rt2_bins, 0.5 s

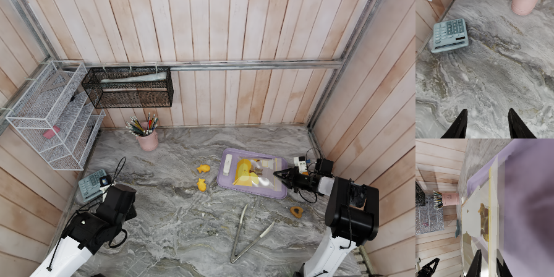R 417 -316 59, 54 73 -42, -16 -40 -90, 15. L 251 274 181, 62 24 -74, 36 -93 0, 48. Camera -61 -26 894, 64 0 -77, -2 -100 -2

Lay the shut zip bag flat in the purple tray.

0 128 130 125 128 127 129 226 128 128 128 128 128 128 124
